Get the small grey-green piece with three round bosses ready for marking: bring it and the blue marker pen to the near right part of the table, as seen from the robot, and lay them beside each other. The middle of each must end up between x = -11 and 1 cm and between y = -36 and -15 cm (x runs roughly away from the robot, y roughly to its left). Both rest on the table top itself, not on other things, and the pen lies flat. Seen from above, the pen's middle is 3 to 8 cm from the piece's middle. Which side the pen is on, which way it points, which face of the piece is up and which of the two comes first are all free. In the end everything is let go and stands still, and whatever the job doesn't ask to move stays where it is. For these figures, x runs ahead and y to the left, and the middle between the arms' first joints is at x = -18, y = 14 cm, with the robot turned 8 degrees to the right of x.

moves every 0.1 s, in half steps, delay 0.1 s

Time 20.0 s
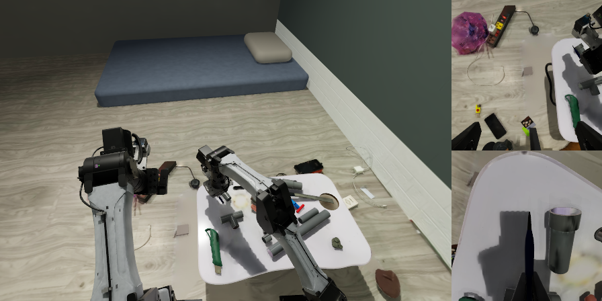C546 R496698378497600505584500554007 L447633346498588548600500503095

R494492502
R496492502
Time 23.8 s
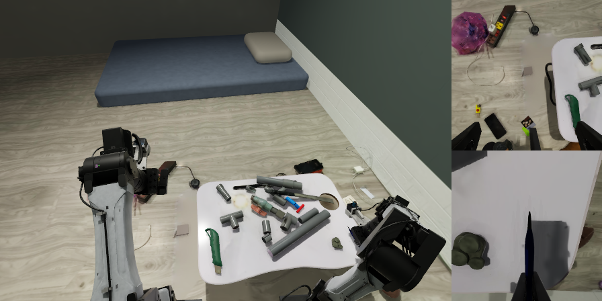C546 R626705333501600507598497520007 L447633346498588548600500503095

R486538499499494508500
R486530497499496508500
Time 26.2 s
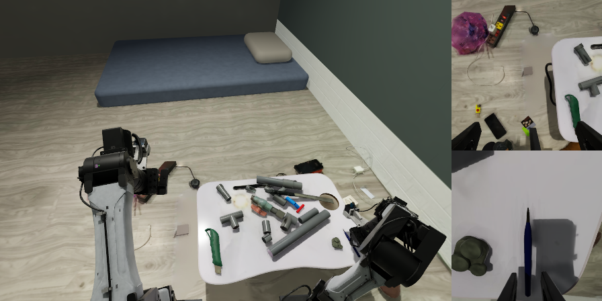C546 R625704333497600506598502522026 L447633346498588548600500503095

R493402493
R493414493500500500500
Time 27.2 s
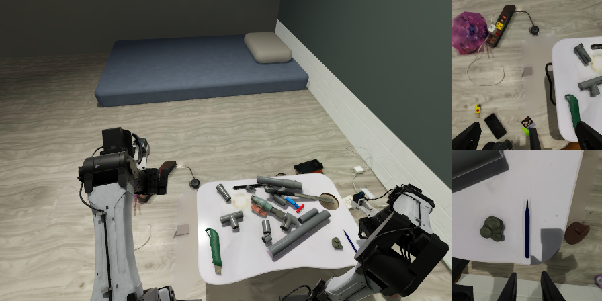C546 R625688333497600506598502522026 L447633346498588548600500503095

hold
hold
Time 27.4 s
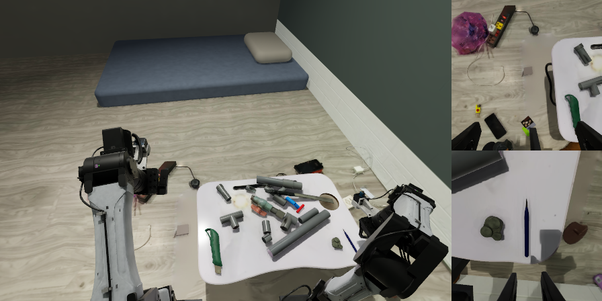C546 R625687333498600507598501522026 L447633346498588548600500503095

hold
hold
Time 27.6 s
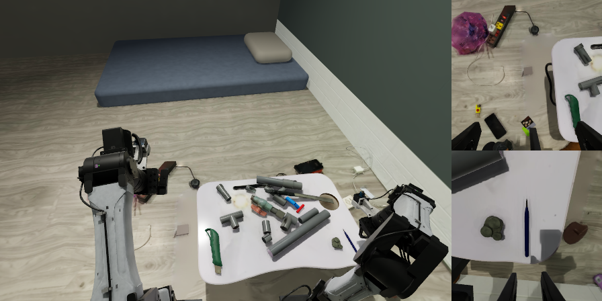C546 R625687333498600507598501522026 L447633346498588548600500503095

hold
hold
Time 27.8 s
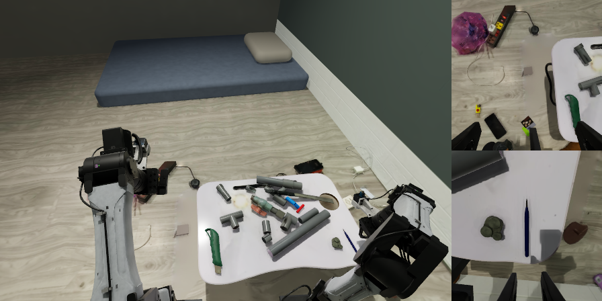C546 R625687333498600507598501522026 L447633346498588548600500503095

hold
hold
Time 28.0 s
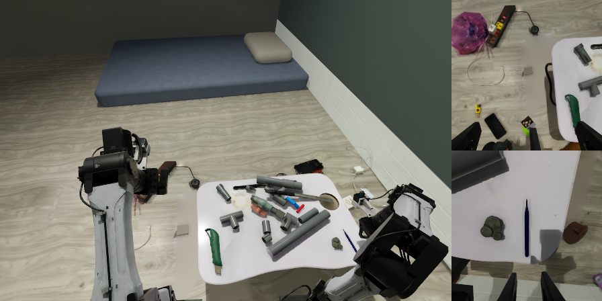C546 R625687333498600507598501522026 L447633346498588548600500503095

hold
hold
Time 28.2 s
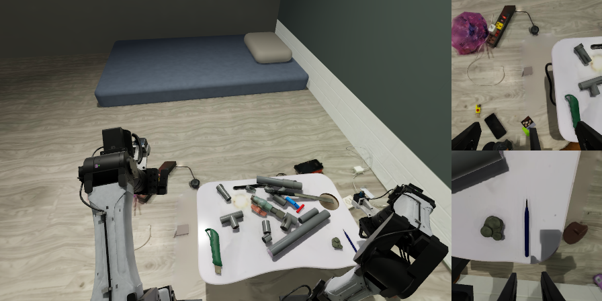C546 R625687333498600507598501522026 L447633346498588548600500503095

hold
hold
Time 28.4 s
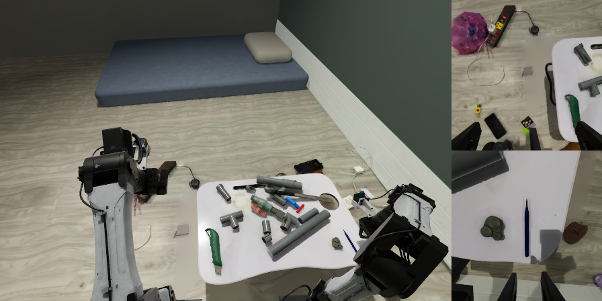C546 R625687333498600507598501522026 L447633346498588548600500503095

hold
hold
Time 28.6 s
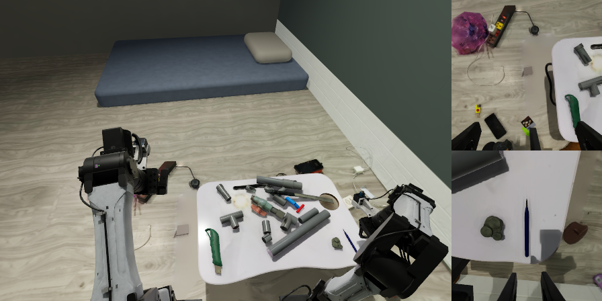C546 R625687333498600507598501522026 L447633346498588548600500503095

done
